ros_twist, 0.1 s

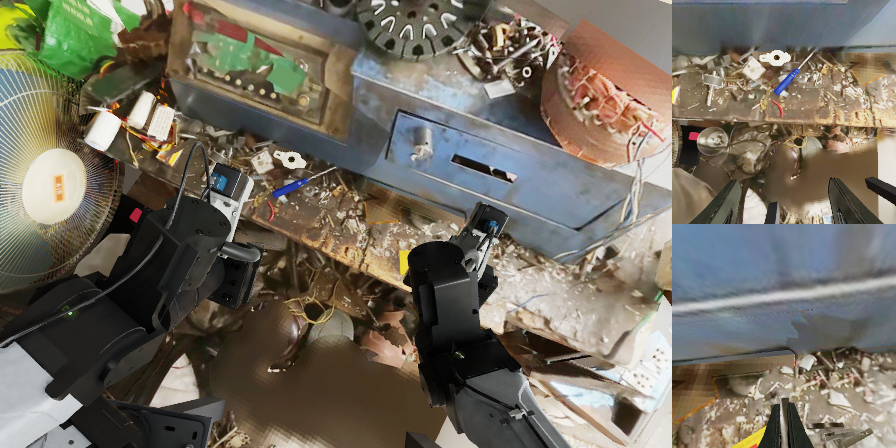R 322 -166 60, 77 -15 -63, -26 -96 -9, 6. L 260 117 138, 57 -13 -81, -23 -97 0, 63. Camera 135 -30 708, 28 5 -96, 16 -99 0

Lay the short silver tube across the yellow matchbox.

right_twist: {linear: {x: -0.023, y: 0.065, z: 0.002}, angular: {x: -0.08, y: 0.01, z: 0.70}}
right_gripper: {position: 0.004}
left_twist: {linear: {x: 0.000, y: 0.000, z: 0.000}, angular: {x: 0.00, y: 0.00, z: 0.00}}
left_gripper: {position: 0.064}
